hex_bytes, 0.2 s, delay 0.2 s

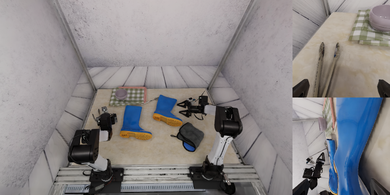R 264 794 588, -87 36 33, 33 93 -14, 89. L -309 803 526, -32 43 84, 95 8 31, 95. Camera 886, 0 75 67, 100 0 0

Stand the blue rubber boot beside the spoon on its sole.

800800800800800800123800800800800800800013
